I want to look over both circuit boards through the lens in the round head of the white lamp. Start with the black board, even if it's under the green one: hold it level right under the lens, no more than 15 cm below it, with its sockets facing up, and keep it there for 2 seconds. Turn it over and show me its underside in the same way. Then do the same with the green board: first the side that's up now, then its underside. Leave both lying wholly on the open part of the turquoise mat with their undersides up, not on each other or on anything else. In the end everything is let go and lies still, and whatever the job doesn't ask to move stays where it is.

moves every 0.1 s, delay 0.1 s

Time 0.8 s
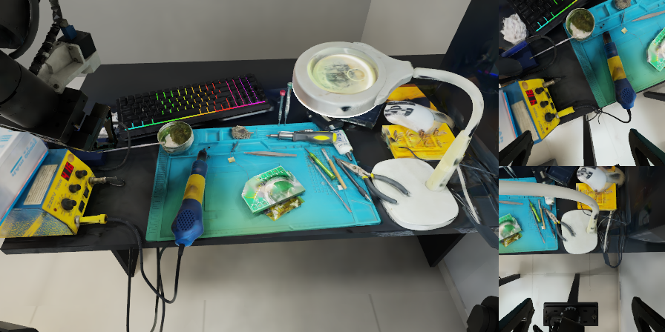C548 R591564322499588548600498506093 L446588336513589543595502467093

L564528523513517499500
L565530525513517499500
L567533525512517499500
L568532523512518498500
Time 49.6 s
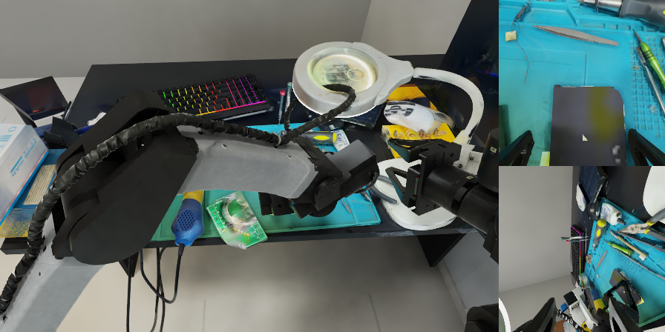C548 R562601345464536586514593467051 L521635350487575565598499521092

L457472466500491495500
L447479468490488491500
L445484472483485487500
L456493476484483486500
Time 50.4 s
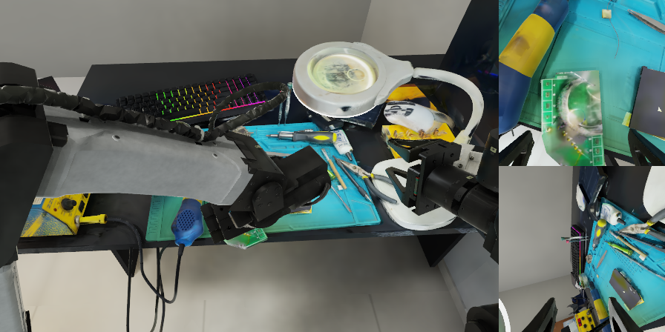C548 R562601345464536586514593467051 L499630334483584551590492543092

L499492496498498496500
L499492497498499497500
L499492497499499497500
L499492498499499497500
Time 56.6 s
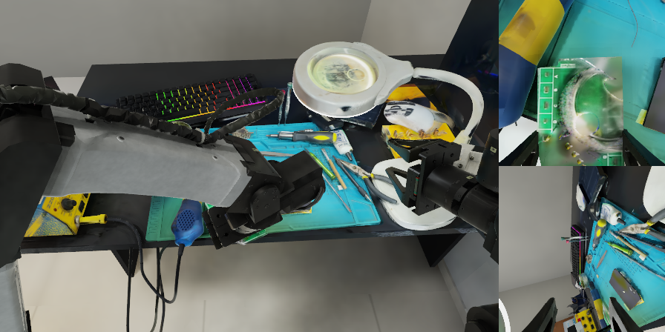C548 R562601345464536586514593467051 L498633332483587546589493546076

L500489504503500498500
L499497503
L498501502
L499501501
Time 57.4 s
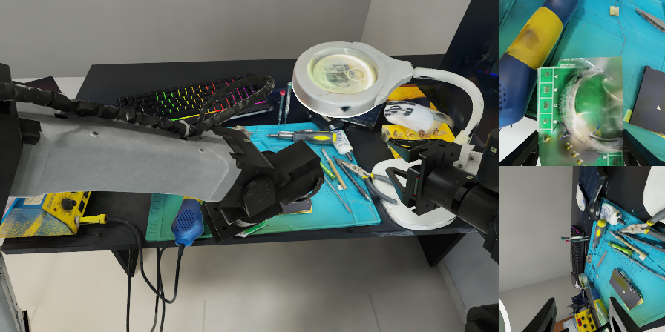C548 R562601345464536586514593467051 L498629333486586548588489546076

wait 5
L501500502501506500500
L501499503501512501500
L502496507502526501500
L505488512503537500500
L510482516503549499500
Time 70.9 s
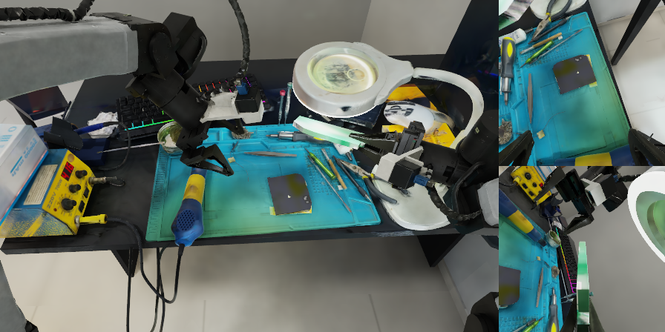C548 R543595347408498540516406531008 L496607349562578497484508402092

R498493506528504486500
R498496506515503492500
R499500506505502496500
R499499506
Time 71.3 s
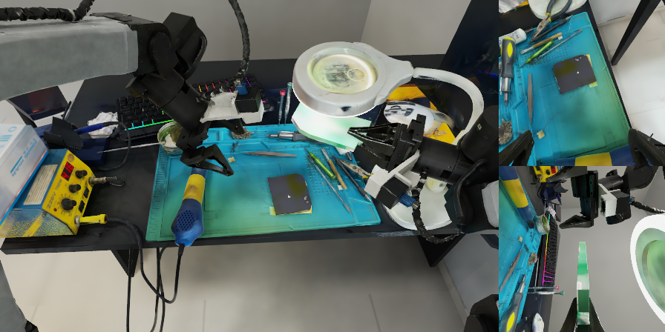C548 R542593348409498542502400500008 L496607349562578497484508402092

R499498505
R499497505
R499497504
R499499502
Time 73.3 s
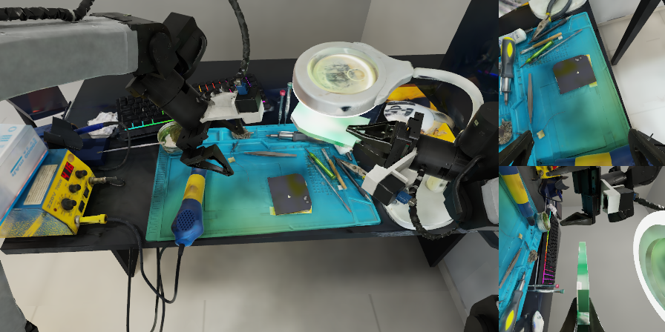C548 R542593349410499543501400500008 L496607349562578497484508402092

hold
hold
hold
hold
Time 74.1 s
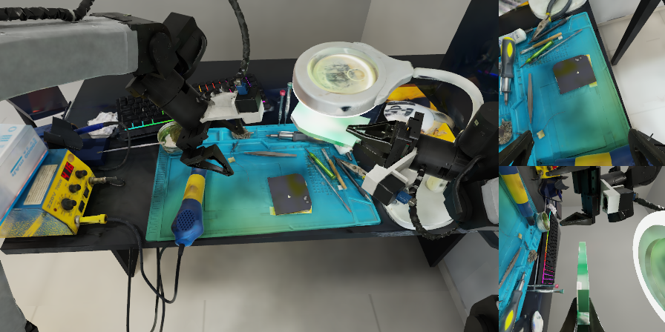C548 R542593349410499543501400500008 L496607349562578497484508402092

R494505499500498499500
R488510498499497498500
R473522496498493496500
R463535496497491493500
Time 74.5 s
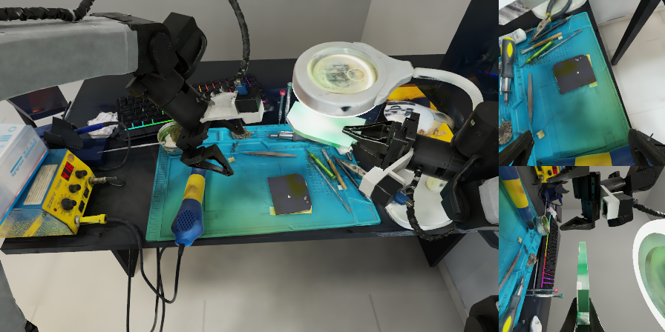C548 R539593348408499540501400499008 L496607349562578497484508402092

R453547495495489490500
R450552495496489489500
R450548498497491489500
R451545502498493490500
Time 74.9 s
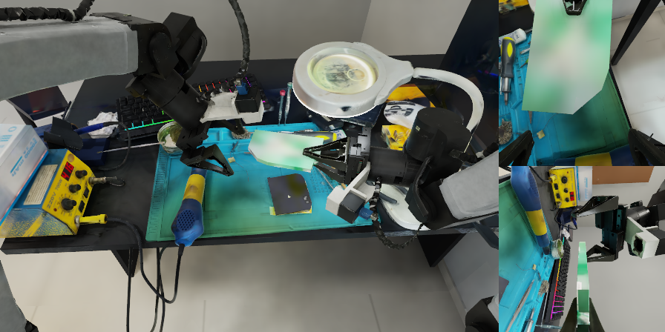C548 R523604344403507525494400503008 L496607349562578497484508402092

R463532505499497493500
R473523508500500495500
R488516507500502496500
R497512505500503497500
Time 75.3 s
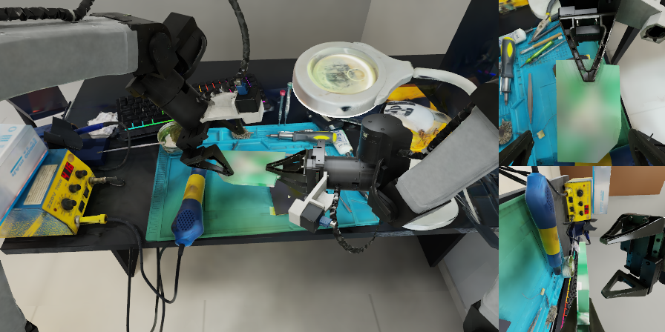C548 R509612344402513518488401503008 L496607349562578497484508402092

R502511503499503497500
R502511501499501498500
R502511500
R501511499
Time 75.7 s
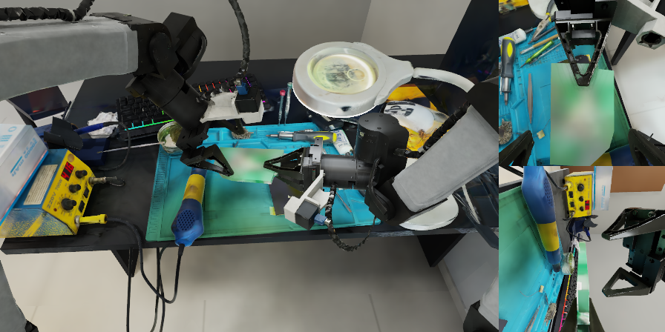C548 R509612346403513520487401502008 L496607349562578497484508402092

R501509499
R501506499
R501504499
R501503499
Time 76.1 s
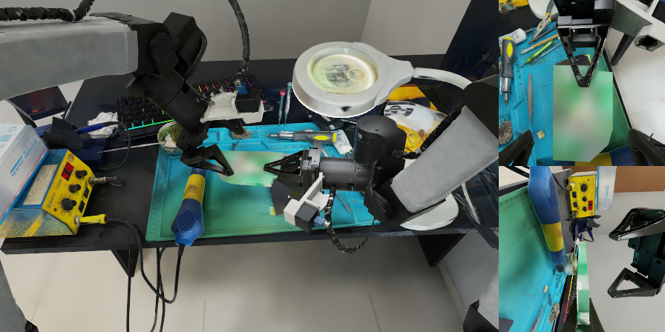C548 R509614346403514520486401503008 L496607349562578497484508402092

R501502499
hold
hold
L503507501498500501500
L506514501496500501500
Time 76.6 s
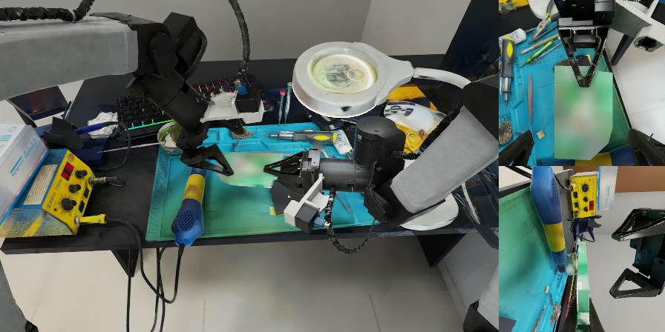C548 R509615346403515520486401503008 L496607349562578496484508402092

L509520500495501502500
L510525501494501502500
L510523502495501502500
L509518503496501501500
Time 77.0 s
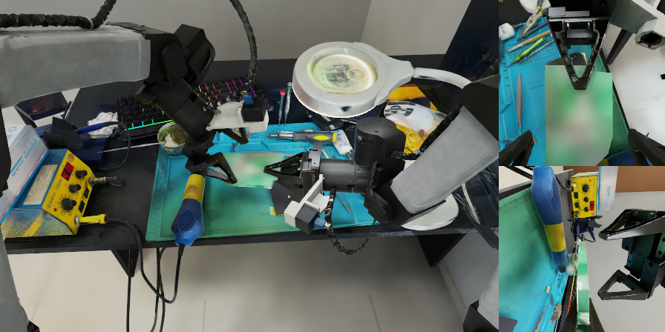C548 R509615345403515520486401503008 L498613348560579491482503402092

L508513504
L508510504498500500500
L506505505
L505503505
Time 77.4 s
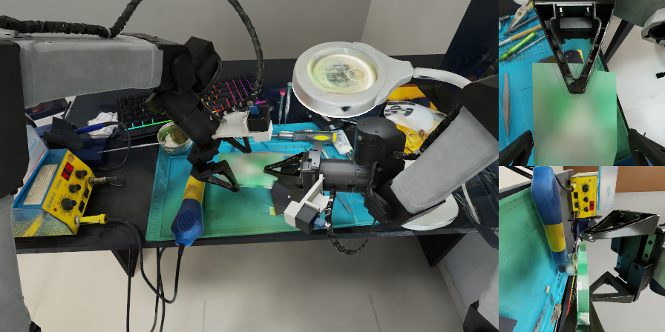C548 R509615345403515520486401503008 L499617347559580488481500402092

L504501506
L504501506
L504501506500500499494
L503501504499500500494
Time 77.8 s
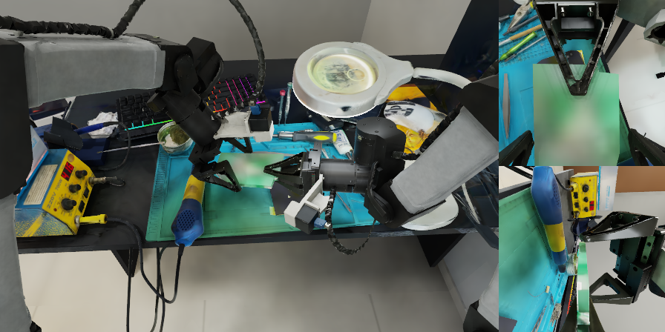C548 R509615345403515520486401503008 L500617348559580488481500402091

L502501502499500500488
L501500500499500500488
L500499499500500500488
L501499500500500499488
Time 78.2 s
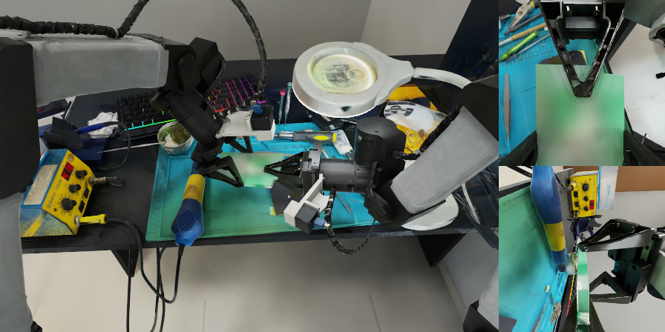C548 R509615346403515520486401503008 L500618349559580488481499402077

L501499500500500499488
L501499500500500499494
L500499500500500499494
L500499500500500499494
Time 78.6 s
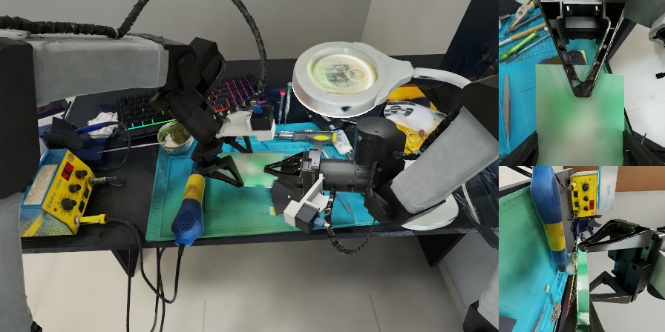C548 R509615346403515520486401503008 L500618348559580488481499402077

L500499500500500500504
L501499500
hold
R500500499499500500529
R500500499499500500529
R500500500499500500519
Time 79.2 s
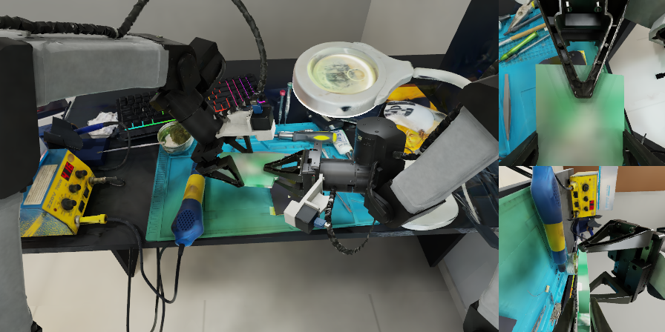C548 R509615346403515520486401503025 L500618348559580488481499402077

hold
hold
hold
R510499498
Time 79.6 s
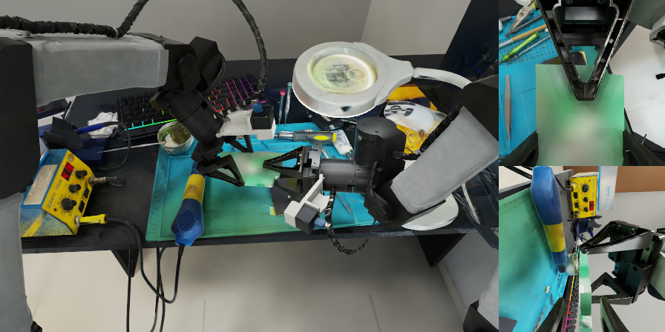C548 R509615345403515520486401503035 L501617349559580488481499402077

R519497496
R538492488500503499508
R551487483501506498508
R554484475501511496522 L499503499500492501500
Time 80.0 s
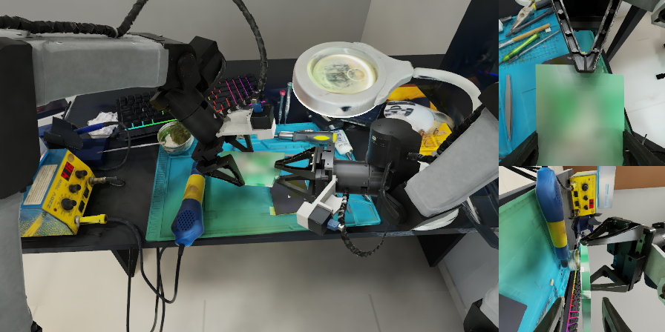C548 R517613344404515523486401506040 L501617349559580488481499402077

R550485471500514494518 L499504499499483501500
R543489469497516493525 L497507498499470502500
R542495473494518492516 L495502500500460502500
R539503477491519492521 L497495506503452502500
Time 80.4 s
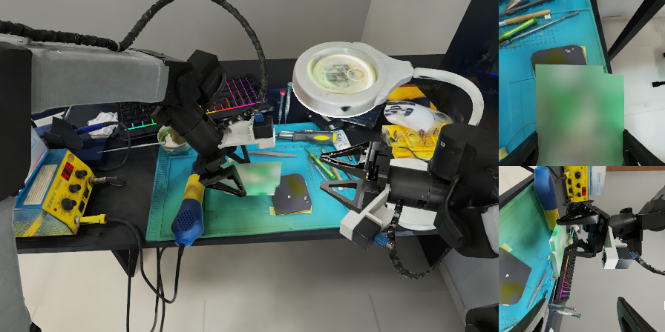C548 R533603335409514538485401501070 L500623345558581492497492400077

R538511479488519493513 L499492513505448501500
R530518483486515494513 L498495517505446501500
R524521486485512494506 L496498518504445500500
R514523492486507495500 L493499518503446500500
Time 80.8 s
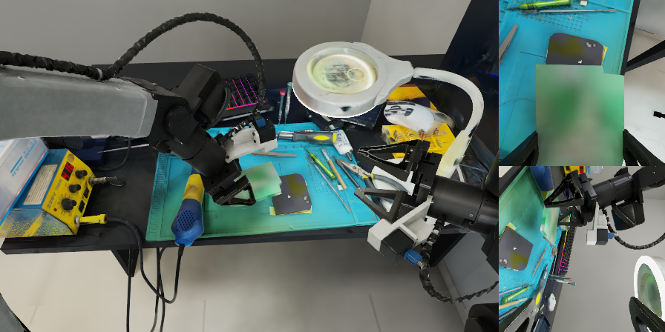C548 R544597329417517553482402503090 L501624342551584515539492408077

R508517496490504496500 L491497517504447499500
R504510500495502497500 L490495516504448499500
R503503502498502498500 L488494514505449499500
R503500503500502498500 L487494513505450498500
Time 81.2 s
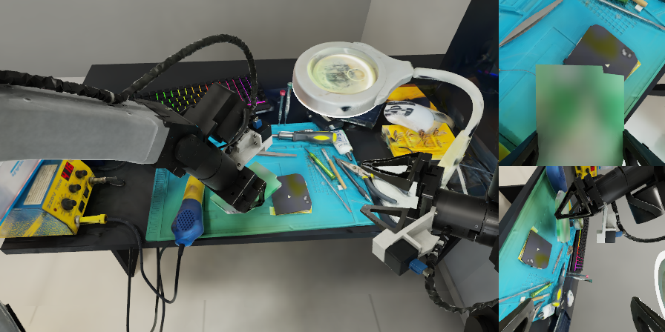C548 R546602326419524554480403514092 L501627343537587533576492435077

R503499504501502498500 L485496512505451499500
R503498504 L484499511504453499500
R502497503 L484502510503454501500
R501497502 L485508510503457502500
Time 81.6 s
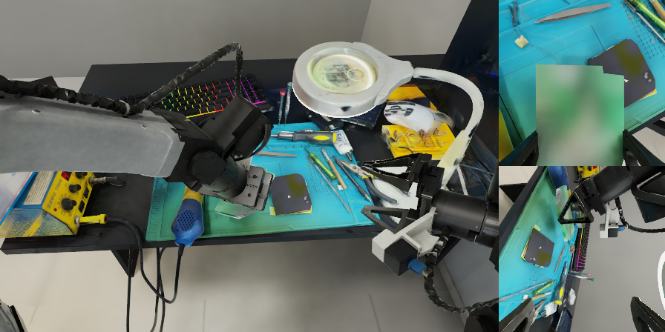C548 R546603327420525555479403515092 L501627343522587544595491471077

R500498501 L484513509502460504500
L483519507502470506500
L483522507501480508500
L485520507501488509500
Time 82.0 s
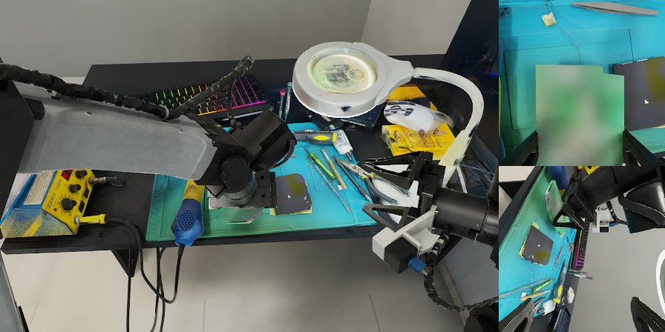C548 R546602327421525555479403514092 L501633343505589545600493502077

L488516507502492508500
L490510508503495507500
L490508507504496506500
L491503507504497506500
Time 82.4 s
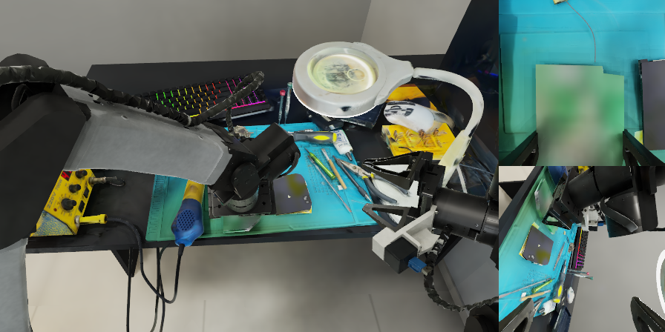C548 R546603327421525555479403514092 L499639343498591542600498508077

L491501507505497505500
L492500507504497505500
L491500506504498505500
L491500506504498505500
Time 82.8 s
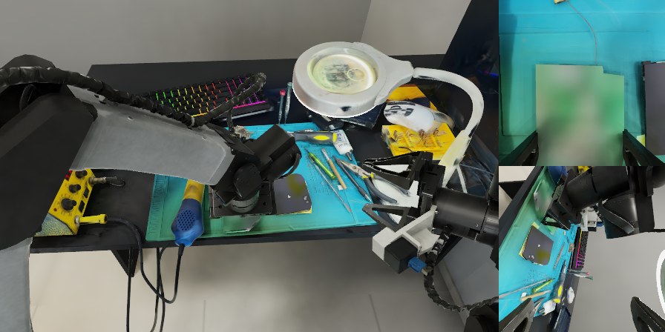C548 R546603327421525555479403514092 L500640343498591542600499509077

L491500505504498504500
L491500504504498504500
L493500503503498503500
L494501502502499502500
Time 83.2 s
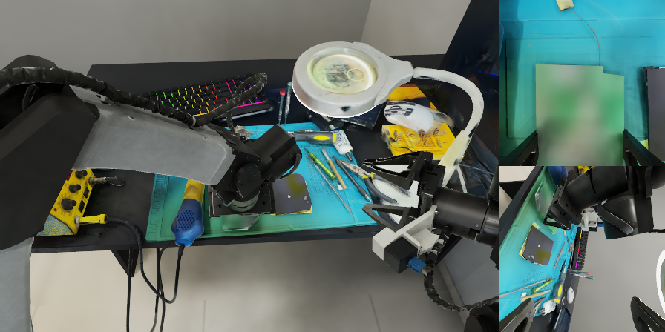C548 R546603327421525555479403514092 L498640345495589545599501510077

L496502500
L497502499
L499502499
hold
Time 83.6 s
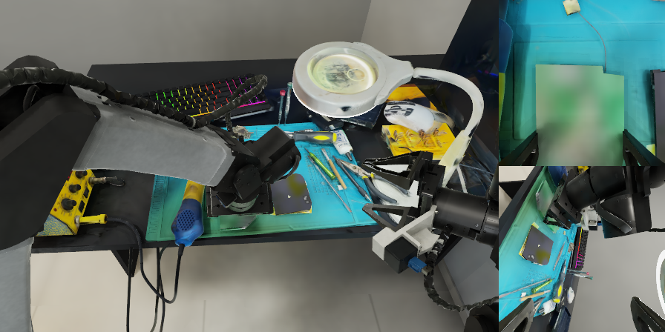C548 R546602327421525556479403514092 L497640345493589546599502511077

hold
hold
hold
L500500499499500500514
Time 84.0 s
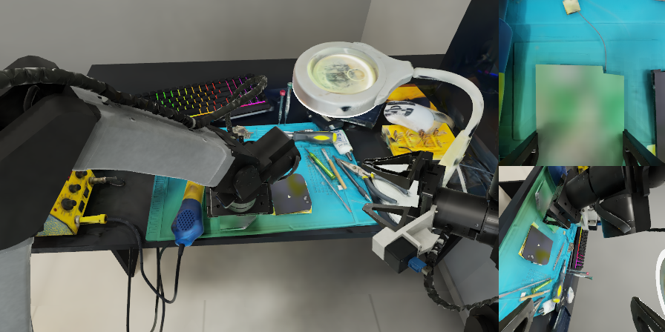C548 R546602327421525556479403514092 L497640345493589546599502511077

L500500499499500500511
L500500499499500500507
hold
hold
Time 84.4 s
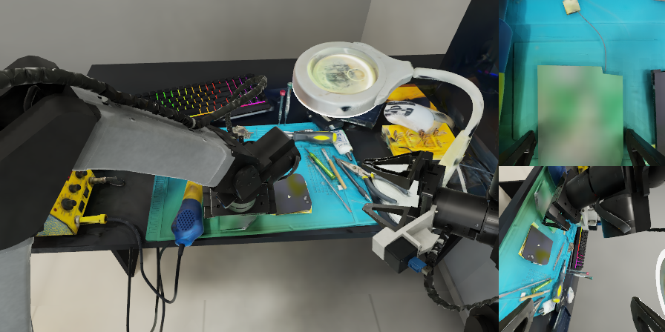C548 R546602327421525556479403514092 L497640345493589546599502511088

hold
L501496499500500499500
L501492499
L501486500502500497500
L501480500503500496500
L501469501505501493505
L501458501506503492505
L496450499506514492500
L492447498505526494500
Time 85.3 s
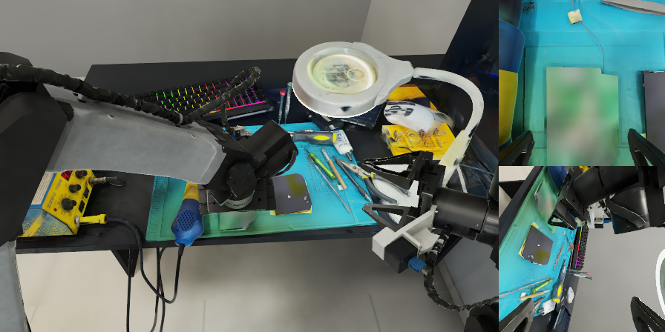C548 R546602327421525556479403514092 L497634344497588548600499509092

L483447495503541498500
L481446496503551500500
L483447494504558502500
L486451490504561503500
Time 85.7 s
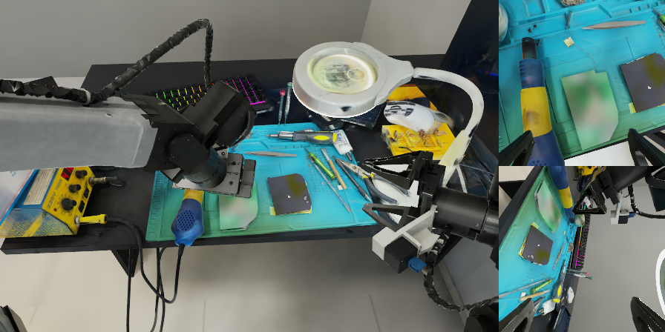C548 R546602327421525556479403514092 L489618344515586548597496477092

L491463487503554503500
L495470486503546502500
L503475489503532499500
L507478493504521497500
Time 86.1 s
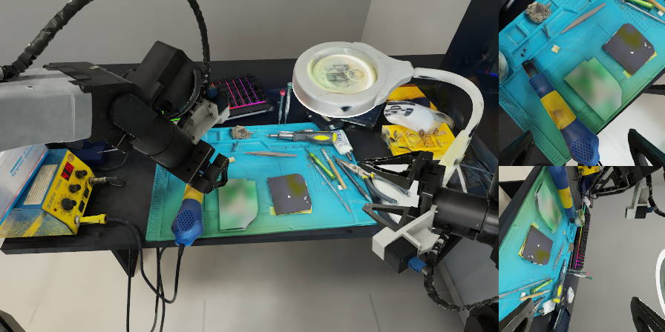C548 R546602327421525556479403514092 L483611342530588537578500437092

L509479497505512496500
L508480501505507495500
L507479503505505495500
L507479504505504494500
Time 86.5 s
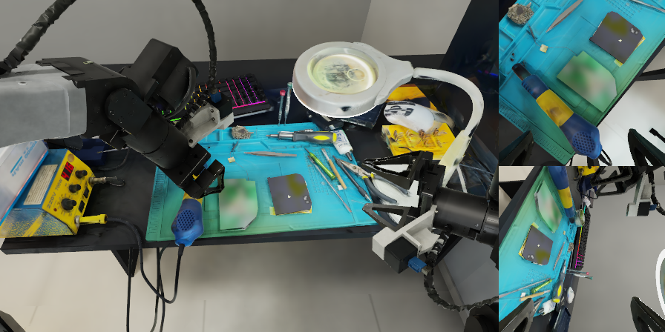C548 R546602327421525556479403514092 L483610339533589532570500429092

L506481504505502495500
L504488503503501496500
L502495503
L501500503
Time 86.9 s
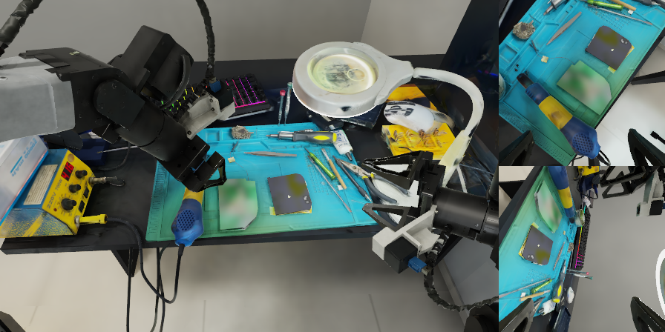C548 R546602327421525556479403514092 L484605340538586535568500427092

L501501503
L501501502
hold
hold
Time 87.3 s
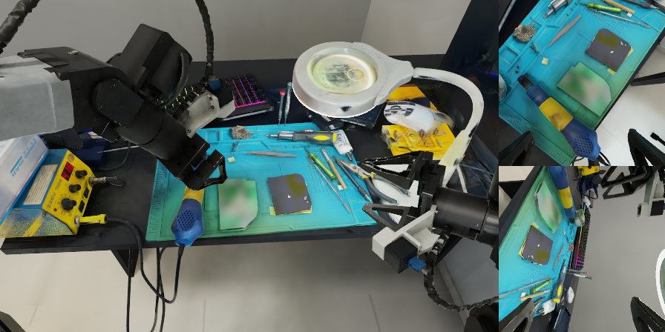C548 R546602327421525556479403514092 L484605340539585535568500427092

hold
hold
hold
L500502500
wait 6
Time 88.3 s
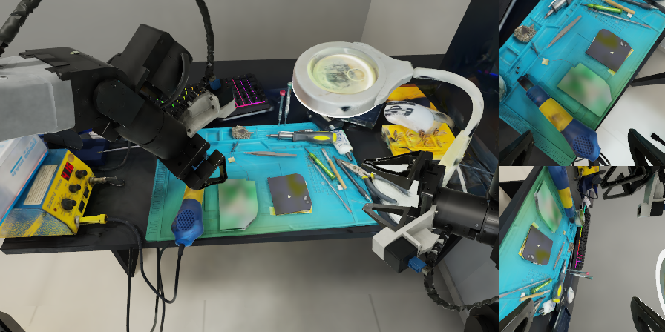C548 R546602327421525556479403514092 L485605341539585535568500427092

hold
hold
hold
hold
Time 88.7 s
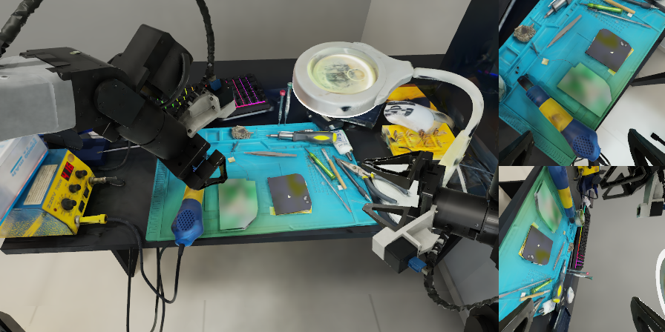C548 R546602327421525556479403514092 L485605341538585535568500427092

hold
hold
hold
hold
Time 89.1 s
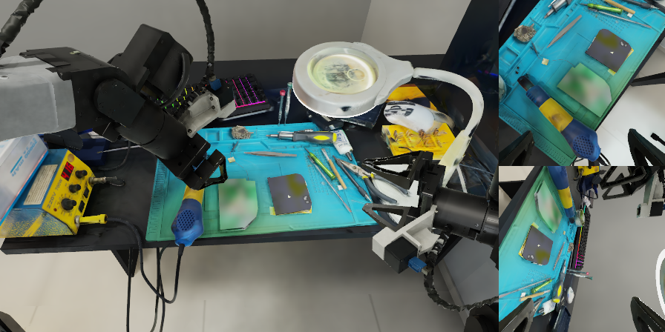C548 R546602327421525556479403514092 L485605341538585535568500427092

done
